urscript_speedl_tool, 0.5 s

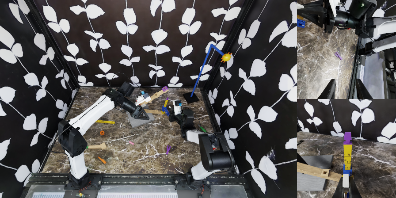R 155 754 534, -44 25 86, 90 12 43, 7. L -6 643 399, 79 56 -23, 23 -63 -74, 33. Camera 892, 1 77 64, 100 -1 0

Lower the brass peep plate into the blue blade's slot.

speedl(in_tool([-0.005, 0.003, 0.001, 0.00, 0.00, 0.00]), a=5) # right
rq_move(255) # right
speedl(in_tool([0.000, 0.000, 0.000, 0.00, 0.00, 0.00]), a=5) # left
rq_move(163) # left
